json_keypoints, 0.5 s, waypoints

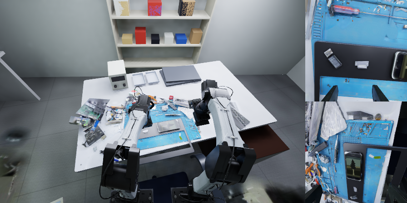R 346 -189 195, 25 7 -96, -95 -17 -26, 91. L 344 98 109, 27 4 -96, 27 -96 4, 49. Camera -42 64 806, 63 -4 -78, -4 -100 2
{"right": {"points": [315.7, -196.6, 310.5, 399.0, -179.3, 209.2, 293.2, -198.1, 180.1]}, "left": {"points": [312.1, 93.6, 224.2, 353.5, 64.8, 110.0, 334.9, 131.5, 107.4]}}

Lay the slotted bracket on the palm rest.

{"right": {"points": [315.5, -196.5, 310.7, 399.5, -179.0, 209.8, 292.9, -198.0, 180.2]}, "left": {"points": [296.3, 115.3, 284.6, 353.7, 82.1, 178.6, 336.9, 149.5, 171.4]}}
